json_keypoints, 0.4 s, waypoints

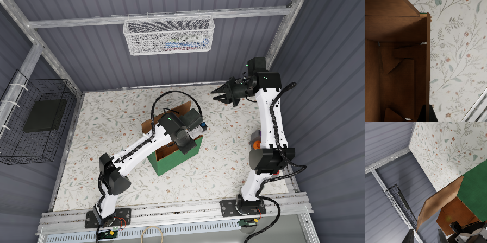R 393 -194 341, 30 79 -54, -55 -32 -77, 24. L 245 -70 178, 7 -21 -97, -87 -49 4, 2. Camera -87 -37 962, 51 -2 -86, -7 -100 -1
{"right": {"points": [357.6, -288.5, 405.6, 405.4, -186.9, 357.8, 381.3, -201.2, 323.7]}, "left": {"points": [236.2, -44.6, 294.7, 235.4, -75.9, 178.3, 254.9, -64.8, 177.3]}}

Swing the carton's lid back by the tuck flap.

{"right": {"points": [356.3, -291.3, 402.1, 401.7, -193.8, 344.7, 372.6, -207.7, 314.8]}, "left": {"points": [228.0, -62.6, 302.6, 239.6, -104.1, 190.1, 257.7, -95.4, 190.6]}}
